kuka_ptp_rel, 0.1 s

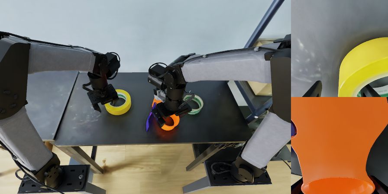R joints 45 103 68 -61 -4 19, 191 -94 41, -14 -2 -99, 43 -90 -5, 92. L joints -28 103 66 -54 1 -58, 268 172 30, -4 2 -100, 50 -87 -4, 57. Camera -85 26 567, 60 -4 -80, -3 -100 2

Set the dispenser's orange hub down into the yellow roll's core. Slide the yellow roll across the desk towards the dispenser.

R: PTP_REL {A1 0.04, A2 -0.16, A3 -0.22, A4 0.02, A5 0.06, A6 -0.05}
L: PTP_REL {A1 0.12, A2 -0.01, A3 0.02, A4 -0.01, A5 0.19, A6 0.09}
L: GRIP(56.3)
